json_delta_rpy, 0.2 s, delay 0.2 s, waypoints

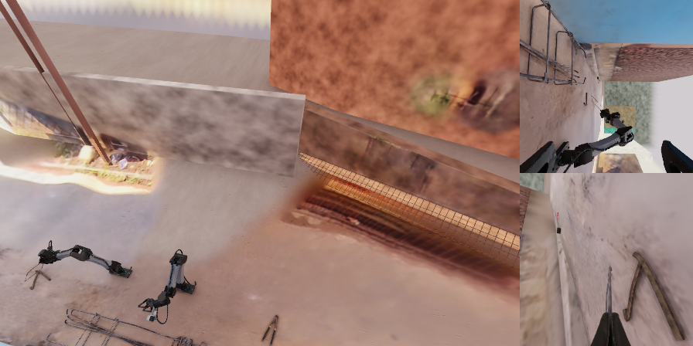R 122 -930 196, 17 -85 -50, -39 41 -82, 4. L 274 161 260, 47 -88 -2, 2 -1 100, 92. Camera 646 1150 2292, -68 -16 -71, -22 98 0

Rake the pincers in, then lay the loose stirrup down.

{"right": {"position": {"x": 1.6, "y": -11.6, "z": -45.1}, "rotation": {"roll": 2.6, "pitch": 2.1, "yaw": 0.0}, "grip": 0.00}, "left": {"position": {"x": -0.6, "y": -0.1, "z": -0.4}, "rotation": {"roll": 0.0, "pitch": -0.3, "yaw": 0.2}, "grip": 1.00}}
